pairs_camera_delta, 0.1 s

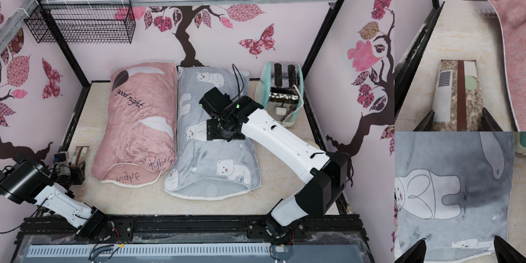R 92 7 791, 2 18 98, 100 -2 -2, 77. L -504 137 956, 0 -54 84, 100 -4 -2, 49. Camera 869, -2 -57 -82

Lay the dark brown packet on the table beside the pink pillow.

R: position x=+0 y=+0 z=+0 grip=-41 | L: position x=+0 y=-2 z=-1 rotation rx=+0.4 ry=+0.1 rz=+0.6 grip=+21
